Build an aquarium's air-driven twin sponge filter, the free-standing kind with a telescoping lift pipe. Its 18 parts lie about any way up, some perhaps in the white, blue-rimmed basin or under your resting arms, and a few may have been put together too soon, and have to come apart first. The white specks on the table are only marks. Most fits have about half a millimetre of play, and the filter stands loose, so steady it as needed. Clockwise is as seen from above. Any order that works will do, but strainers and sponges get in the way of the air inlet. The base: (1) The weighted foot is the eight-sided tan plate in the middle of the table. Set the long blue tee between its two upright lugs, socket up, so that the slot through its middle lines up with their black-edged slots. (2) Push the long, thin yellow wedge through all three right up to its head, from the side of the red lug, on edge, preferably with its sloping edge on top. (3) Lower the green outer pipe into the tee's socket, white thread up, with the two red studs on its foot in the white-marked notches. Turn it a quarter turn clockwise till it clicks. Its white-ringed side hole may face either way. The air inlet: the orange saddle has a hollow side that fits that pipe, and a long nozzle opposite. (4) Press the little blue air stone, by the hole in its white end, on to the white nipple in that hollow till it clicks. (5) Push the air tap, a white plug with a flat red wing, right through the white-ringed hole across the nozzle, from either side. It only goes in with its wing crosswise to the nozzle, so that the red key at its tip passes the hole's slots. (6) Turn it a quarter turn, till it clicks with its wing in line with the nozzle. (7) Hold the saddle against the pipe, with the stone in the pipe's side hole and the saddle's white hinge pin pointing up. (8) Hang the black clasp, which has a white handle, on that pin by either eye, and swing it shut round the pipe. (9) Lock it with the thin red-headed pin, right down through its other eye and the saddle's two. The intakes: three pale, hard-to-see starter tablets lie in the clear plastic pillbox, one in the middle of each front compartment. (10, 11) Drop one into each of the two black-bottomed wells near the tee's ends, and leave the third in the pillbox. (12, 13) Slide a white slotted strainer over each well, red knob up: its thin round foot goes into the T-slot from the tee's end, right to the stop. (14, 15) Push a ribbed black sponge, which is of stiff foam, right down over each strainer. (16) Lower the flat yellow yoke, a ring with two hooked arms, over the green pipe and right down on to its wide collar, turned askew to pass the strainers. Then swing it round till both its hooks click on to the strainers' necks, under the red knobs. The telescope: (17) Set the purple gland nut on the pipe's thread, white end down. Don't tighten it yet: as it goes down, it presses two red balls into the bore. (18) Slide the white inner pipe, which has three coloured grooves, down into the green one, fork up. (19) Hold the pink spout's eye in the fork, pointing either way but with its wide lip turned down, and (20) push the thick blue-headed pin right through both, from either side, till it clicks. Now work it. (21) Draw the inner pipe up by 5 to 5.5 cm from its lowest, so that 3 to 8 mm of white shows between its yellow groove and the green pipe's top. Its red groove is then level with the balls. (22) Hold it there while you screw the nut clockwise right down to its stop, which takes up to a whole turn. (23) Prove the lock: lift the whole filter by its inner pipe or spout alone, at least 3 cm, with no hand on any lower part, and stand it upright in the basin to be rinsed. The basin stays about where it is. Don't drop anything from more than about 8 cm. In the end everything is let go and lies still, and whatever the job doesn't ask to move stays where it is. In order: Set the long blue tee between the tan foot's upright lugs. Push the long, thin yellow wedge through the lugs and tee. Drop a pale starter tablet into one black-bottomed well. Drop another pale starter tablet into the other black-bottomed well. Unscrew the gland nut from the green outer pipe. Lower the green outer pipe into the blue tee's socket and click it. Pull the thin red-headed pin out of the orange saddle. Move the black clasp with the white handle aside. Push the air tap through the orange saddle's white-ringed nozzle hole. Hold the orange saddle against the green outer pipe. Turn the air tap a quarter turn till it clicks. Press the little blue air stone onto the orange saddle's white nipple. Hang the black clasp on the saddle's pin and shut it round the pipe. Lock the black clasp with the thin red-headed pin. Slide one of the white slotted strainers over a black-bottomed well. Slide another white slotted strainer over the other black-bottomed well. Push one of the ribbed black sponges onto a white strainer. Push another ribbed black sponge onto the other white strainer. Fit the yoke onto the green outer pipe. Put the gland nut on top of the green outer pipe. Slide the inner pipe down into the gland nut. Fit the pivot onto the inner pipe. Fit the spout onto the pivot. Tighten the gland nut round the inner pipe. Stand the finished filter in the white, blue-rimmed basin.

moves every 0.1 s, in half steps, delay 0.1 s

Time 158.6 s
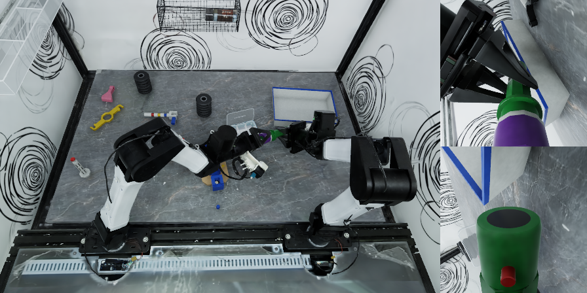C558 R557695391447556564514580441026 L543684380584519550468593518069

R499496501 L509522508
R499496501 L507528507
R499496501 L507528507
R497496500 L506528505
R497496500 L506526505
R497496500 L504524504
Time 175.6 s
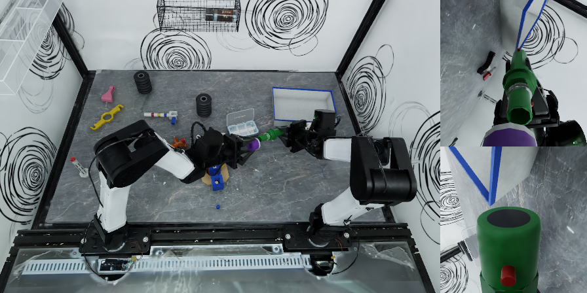C558 R557694391447555564514581443026 L532684371583527548499413550039

L471554461475504552490
L475566456472506561490
L482564451472508564490
L482558451475508564490
L479556452477508565490
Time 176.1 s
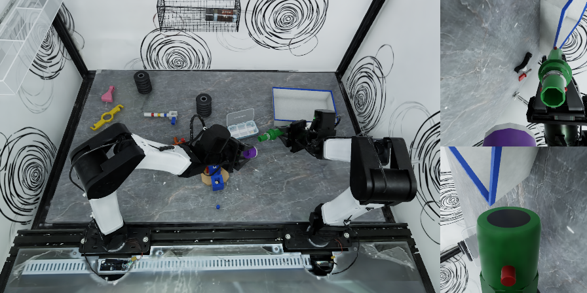C558 R557694391447555564514581443026 L530688362576554537526424559039

L475558453477510568490
L473558455478510569490
L472560456481510569490
L469574454478510572490
L465588452479512575490
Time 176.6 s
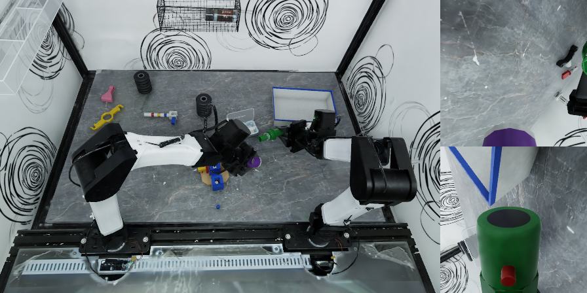C558 R557694391447555564514581443026 L532688353560577523552441562039

L461588454479512575490
L458580457481514575490
L459572458483514573490
L458570460483514573490
L454570459483516573490
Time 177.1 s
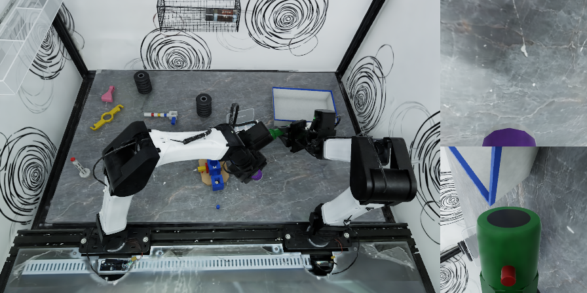C558 R557694391447555564514581443026 L534695346535593508574467559039

L464572468487516569490
L472570477491516561490
L471562485493512550490
L461562489495508541490
L453560493498504536490
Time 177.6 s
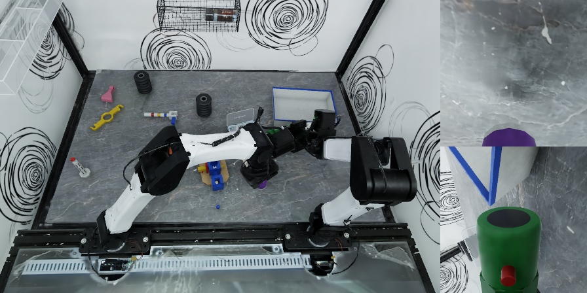C558 R557694391447555564514581443026 L537700342518598500584485552039

L457560497500502530490
L465560501502500528490
L465562501500500527490
L466564499501500525490
L467562500501498525490
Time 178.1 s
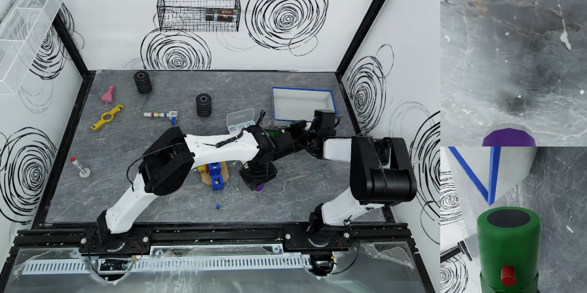C558 R557694391447555564514581442026 L536704341513599498586490551039

L467562500503498524490
L465560501503498524490
L463558499503498524490
L463552499500498524490
L466548499501498523490
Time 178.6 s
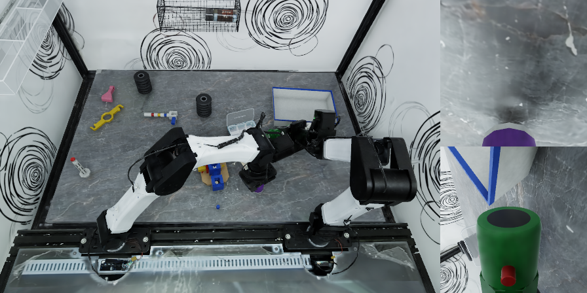C558 R557694391447555564514581442026 L536705341513599498586490551039

L466548499501498523490
L466548499501498523490
L467542498500498521490
L473528497500498518490
L483510498501498511490
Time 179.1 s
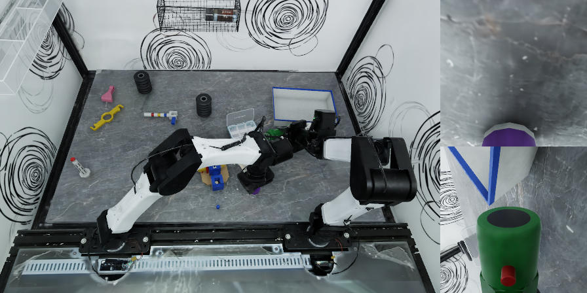C558 R557694391447555564514581442026 L533710341507600499586495551039

L486508498500500508490
L486506498499498507490
L487506499499498507490
L489506498497498506490
L491506498
